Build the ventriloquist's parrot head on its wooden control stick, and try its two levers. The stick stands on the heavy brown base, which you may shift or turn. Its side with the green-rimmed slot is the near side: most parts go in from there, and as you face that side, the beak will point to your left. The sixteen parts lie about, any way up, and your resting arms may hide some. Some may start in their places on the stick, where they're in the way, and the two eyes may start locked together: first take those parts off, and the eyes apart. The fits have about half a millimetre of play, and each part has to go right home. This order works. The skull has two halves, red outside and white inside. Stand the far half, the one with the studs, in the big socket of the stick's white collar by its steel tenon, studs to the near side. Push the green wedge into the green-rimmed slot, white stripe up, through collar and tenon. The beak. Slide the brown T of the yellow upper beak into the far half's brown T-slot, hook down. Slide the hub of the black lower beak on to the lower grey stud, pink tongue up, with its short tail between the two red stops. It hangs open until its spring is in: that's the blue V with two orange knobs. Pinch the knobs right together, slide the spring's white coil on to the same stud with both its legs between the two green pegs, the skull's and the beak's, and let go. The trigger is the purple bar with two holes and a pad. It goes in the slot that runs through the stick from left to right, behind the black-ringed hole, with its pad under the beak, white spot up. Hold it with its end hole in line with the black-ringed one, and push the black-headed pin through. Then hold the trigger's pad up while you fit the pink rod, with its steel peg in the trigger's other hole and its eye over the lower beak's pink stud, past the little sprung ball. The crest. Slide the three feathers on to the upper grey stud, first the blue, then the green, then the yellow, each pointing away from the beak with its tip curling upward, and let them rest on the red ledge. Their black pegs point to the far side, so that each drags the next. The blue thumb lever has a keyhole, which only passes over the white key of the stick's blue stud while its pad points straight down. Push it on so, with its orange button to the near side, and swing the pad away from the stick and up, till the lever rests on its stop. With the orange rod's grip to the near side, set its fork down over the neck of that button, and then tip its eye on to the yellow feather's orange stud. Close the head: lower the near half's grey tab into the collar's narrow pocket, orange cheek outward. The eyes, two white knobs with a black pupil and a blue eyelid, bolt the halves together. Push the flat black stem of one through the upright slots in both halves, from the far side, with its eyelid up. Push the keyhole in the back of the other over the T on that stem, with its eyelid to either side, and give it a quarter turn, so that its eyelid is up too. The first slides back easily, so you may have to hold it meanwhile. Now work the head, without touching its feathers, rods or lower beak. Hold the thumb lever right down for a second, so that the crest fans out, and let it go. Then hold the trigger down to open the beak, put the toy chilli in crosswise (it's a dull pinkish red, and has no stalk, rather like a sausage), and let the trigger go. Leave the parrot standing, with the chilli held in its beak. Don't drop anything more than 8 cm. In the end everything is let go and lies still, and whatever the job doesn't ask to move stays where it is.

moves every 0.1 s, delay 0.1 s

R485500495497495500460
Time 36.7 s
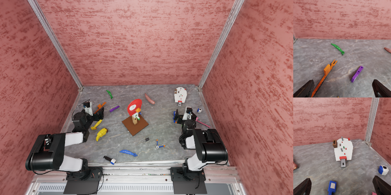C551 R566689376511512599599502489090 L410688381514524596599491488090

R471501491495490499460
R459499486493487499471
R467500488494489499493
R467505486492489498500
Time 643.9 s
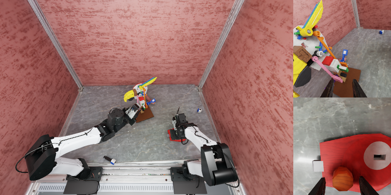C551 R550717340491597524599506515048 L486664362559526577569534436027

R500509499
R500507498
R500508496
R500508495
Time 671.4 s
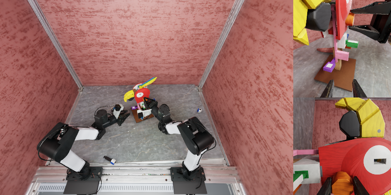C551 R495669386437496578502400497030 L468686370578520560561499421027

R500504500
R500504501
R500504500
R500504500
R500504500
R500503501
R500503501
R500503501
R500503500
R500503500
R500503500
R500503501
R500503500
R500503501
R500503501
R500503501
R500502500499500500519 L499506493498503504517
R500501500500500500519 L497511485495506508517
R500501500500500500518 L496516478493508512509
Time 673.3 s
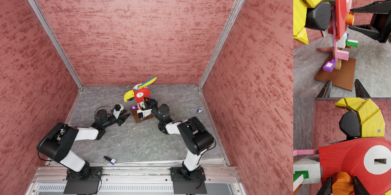C551 R495670386437498578501400498039 L468686370578521559561500421039

R500493499 L496521473492510513500
R508492492503500502500 L495527469490511514500
R516491484503501502500 L494531467488511515500
R526494481501505504500 L493531465488511515500
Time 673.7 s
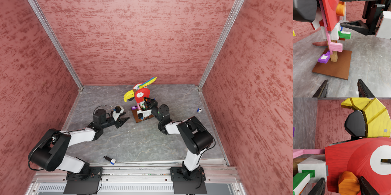C551 R495671386437499578501400499049 L467688365578530554556502417044

R533497483498508505500 L493529464488512515500
R538500492495512508500 L492528464488511515500
R540489500496516512500 L490526464489511515500
R542482505497519515500 L490523465489511515500
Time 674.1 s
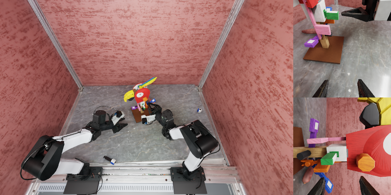C551 R504680380442509581500401511049 L464695355577548543548502412044

R542482507496520516500 L491520466490511514500
R542486507495520517500 L489516464493513517500
R542488507494520517500 L488510462496516519500
R542489506493520517500 L487507462498518521500
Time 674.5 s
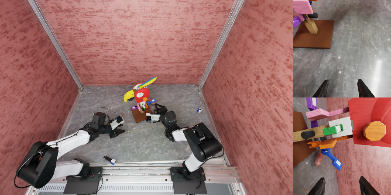C551 R516684381457516589513404523049 L460700346572562532540502408044

R541489506494520517500 L486508461499519523500
R540490506494520517500 L485512460498519525500
R539492505493520517500 L483513459498519526500
R539493505493520516500 L482512461499518526500
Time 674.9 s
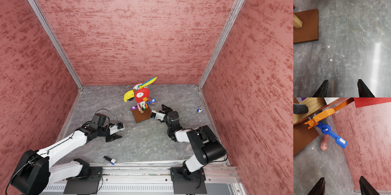C551 R527690382472526592529411534049 L456701336563575522523509403044

R539491505494520516500 L482510462499518525500
R538490507494520516500 L482510463499518525500
R536488508495519516500 L482509464499517525500
R535484510496519516500 L481509464498517525500
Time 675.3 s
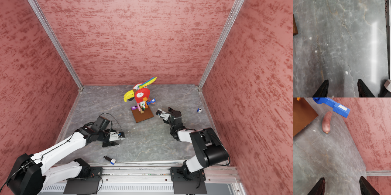C551 R539697381487541590546422542049 L453704325547587513502513401044

R534481512497519516500 L481508464498516525500
R534481512497520516500 L481507465498516525500
R533482512497520516500 L482507465498516524500
R533483511496519515500 L486506465497515522500
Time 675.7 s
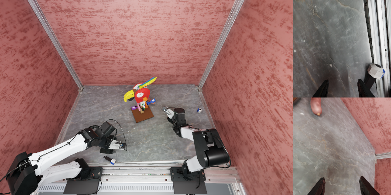C551 R550701382498553585563435542049 L450706314529596506481512403044

R534484512496519515500 L491506465497514520500
R533485512496519515500 L493508463496513519500
R532489512495519514500 L493508463495512519500
R530493511494518514500 L492505475496506515500
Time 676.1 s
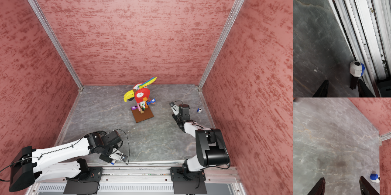C551 R561702383509564577579448534049 L450708303514599501460506409044

R530495511493518514500 L492501488498501510500
R530494511493517514500 L492498497499498506500
R530494511493517514500 L493498498499498505500
R530494511493517514500 L494498497499498505500
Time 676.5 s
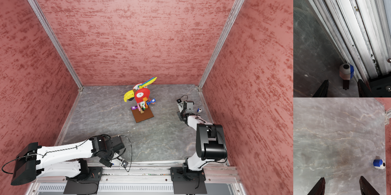C551 R572706383514576564590463524049 L450710299507600499456502410044

R530495510493517514500 L495498497498499504500
R529495510493517514500 L495499497498499504500
R529496510492517514500 L496500497499500503500
R529496510492517513500 L497500498
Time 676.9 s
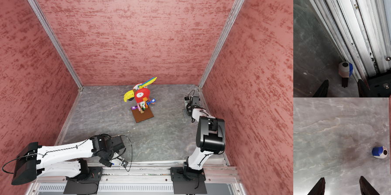C551 R582709384515586549597478510049 L449709299504600498457500410044

R529496509491517513500
R529497508491517513500
R528497507490518513500
R529495512493517511500
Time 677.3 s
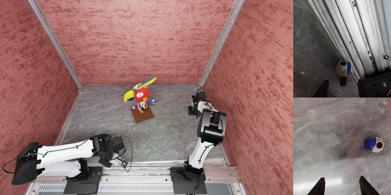C551 R592712385511594533599490493049 L448709298502600498457499410044

R528493516497515508500
R525491517500512506500
R522490517502510504500
R519489518503507503500
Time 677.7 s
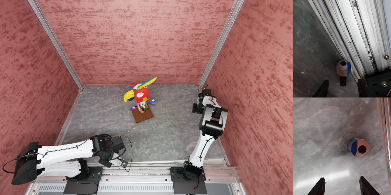C551 R600714388507597522597498478049 L448709299502600498457499410044

R517488518504506502500
R515488517505505501500
R514488516505504500500
R513488516506503500500
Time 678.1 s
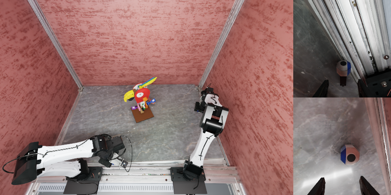C551 R604714390506598519596500471049 L448709299502600498457499410044

R514488517506503500500
R514488517506503500500
R514488517506503499500
R510487515506502499500
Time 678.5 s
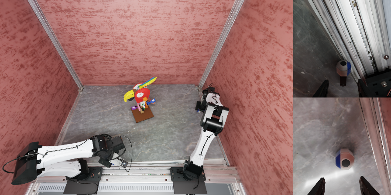C551 R607714391505598518595501468049 L448709299502600498457499410044

R508487513507501499500
R507487512507500498500
R507487513507500498500
R507487513507500498500
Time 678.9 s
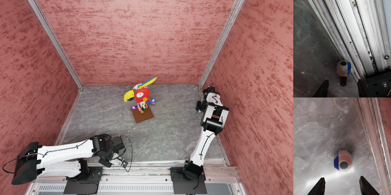C551 R607715392505598518594502467049 L448709299503600498457499410044

R507487513507500498500
R507487513507500498500
R506488511506500498500
R504491508505499498500
R502493505503499499500
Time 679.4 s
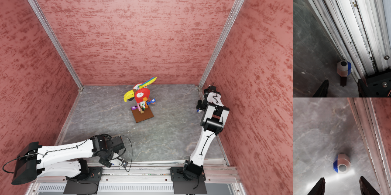C551 R609713394505598522594502466049 L448709299503600498457499410044

R501495503
R500495501
R500496500
R500496500
R500496500
R500496500
R500496500
R500496500
R500497500
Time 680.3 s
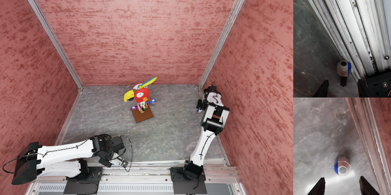C551 R609712395506597523594502467049 L448709299503600498457499410044

R500498500
hold
hold
hold
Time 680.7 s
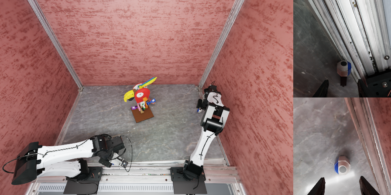C551 R609712395506597524594502467049 L448709299503600498457499410044

hold
R500509499 L500509499
R500515500 L500517498500501499500
R500517500 L498518497
R499522499 L496520496
R499525497 L497518497
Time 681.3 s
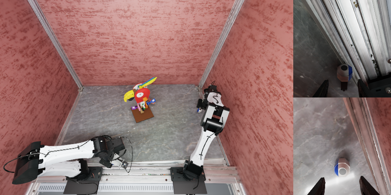C551 R609712396507596526594502467049 L449712298504600499456500410044

R499526497 L497518498
R498526497 L496516498
R498527497497501502500 L497514498
R498530496497501502500 L497514498
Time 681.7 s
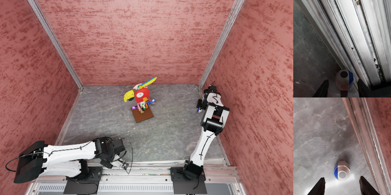C551 R610713397507596527594502467049 L449716298504600499456501410044

R498532496496501502500 L496514497
R497534496496501503500 L495515497
R497532496496501503500 L495512497
R497531495495501503500 L495509497
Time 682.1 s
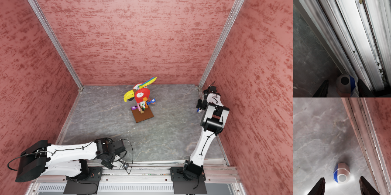C551 R610714398508596529594502467049 L449719298505600499456501410044

R497530493495501503500 L495506497
R497529493494501503500 L495506497
R497529493495501503500 L494506496
R496529493495501503500 L493506496
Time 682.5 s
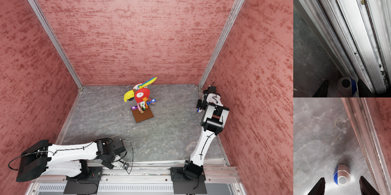C551 R610715398508596529595502467049 L450719299505600499456502410044

R497525493495501503500 L494505497
R498515495497501502500 L496502498
R499504499
hold
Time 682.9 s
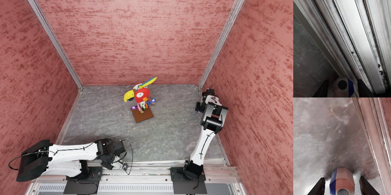C551 R609722396505597524594503467049 L448721298504600498456500410044

R500497500
R500498500
R500498500
R500498500
R500498500
R500498500
R500498500
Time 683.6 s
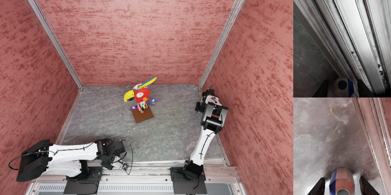C551 R609722396505597524594503466049 L448721298504600498456500410044

R500498500
R500498500
R500498500
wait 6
R500498500500499500460 L500500500501501500460
R500498500500499500460 L500500500501501500460
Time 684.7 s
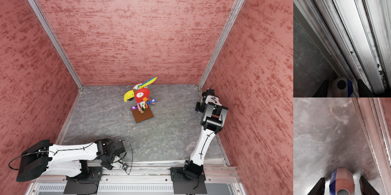C551 R609722396505597524594503466049 L448721298503600498456500410044

R500498500500500499470 L500500501501500500472
R500498500500500499471 L500500501501500500472
R500498500500500499471 L500500501501500500472
R500498500500500499471
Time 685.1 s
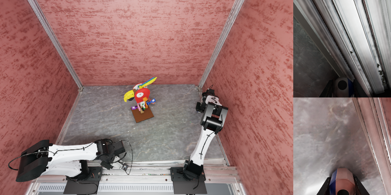C551 R609722396505597524594504466030 L448721298504600498456500410030

hold
hold
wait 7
R492486499500498502490 L493487501498498500490
R483472498500496504490 L485473502496496501490
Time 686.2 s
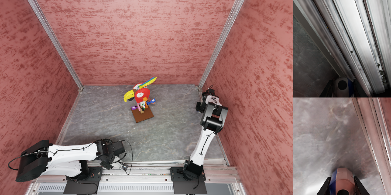C551 R609721396505597524594504466030 L448720298503600499456500410030

R469459498503492509490 L477463505494493499490
R457450501507488512490 L474459507491491496490
R452455503508486514490 L478468506490491495490
R452465502508486514490 L483476503489494494490
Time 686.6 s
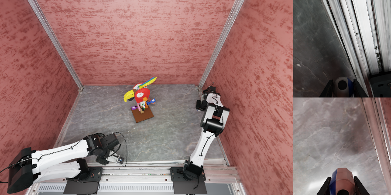C551 R603710394499596527595509471030 L442711302508600499468501405030

R455477498505487515490 L491481501490496493490
R457484496504488515490 L496481504491496490490
R456482495504487514490 L501482506494497490490
R453476495506486514490 L503483507496497490490
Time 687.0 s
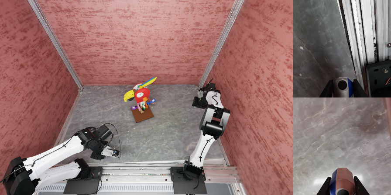C551 R592700394486593533596521482030 L436706305513599493478496402030

R452471496507486513490 L504485507497498490490
R462478498506489511490 L505488505497499492490
R463479497505489511490 L505487507498499492490
R461480496505488512490 L506487508498498492490
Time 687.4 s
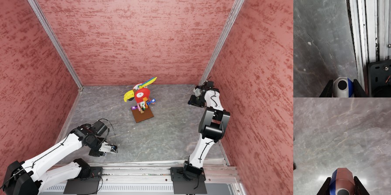C551 R582692393475589537595529493030 L435704308518598492483495401030

R456477494505486513490 L505486511498496491490
R464481496504489511490 L505488508497497492490
R463478496505488511490 L505486512497495491490
R462477496506488511490 L504483516496493489490
